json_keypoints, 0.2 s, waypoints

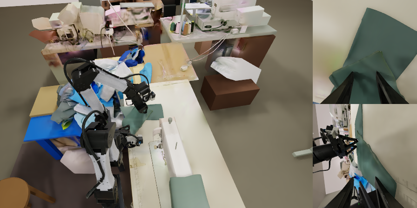R 148 128 31, 49 80 -35, -11 -34 -93, 42. L 274 262 20, 31 7 -95, 24 -97 1, 46. Camera 146 -442 875, 20 64 -75, 96 -29 0
{"right": {"points": [89.3, 32.0, 72.5, 151.3, 138.7, 60.3, 144.6, 117.5, 1.8]}, "left": {"points": [236.8, 253.5, 133.8, 282.1, 229.3, 20.3, 266.0, 293.8, 19.7]}}

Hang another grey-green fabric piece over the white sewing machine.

{"right": {"points": [90.9, 33.6, 70.5, 152.0, 141.1, 58.0, 145.5, 118.7, -1.7]}, "left": {"points": [237.1, 253.6, 128.5, 280.0, 229.3, 14.3, 264.3, 292.7, 13.6]}}
